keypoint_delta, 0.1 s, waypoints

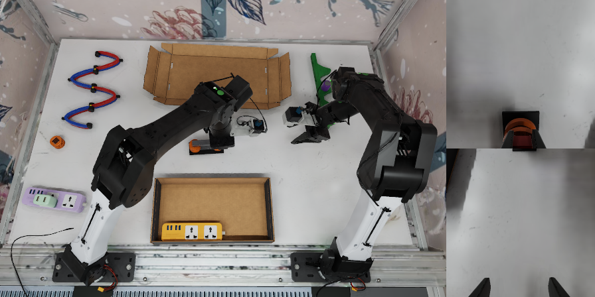R 222 782 373, -61 79 -8, -13 0 99, 51. L 21 801 355, 12 99 4, 9 3 -100, 16. Camera 847, 2 92 38, 100 -2 0

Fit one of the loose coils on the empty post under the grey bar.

R500498500502501496500500505 L500495496498501502497502490
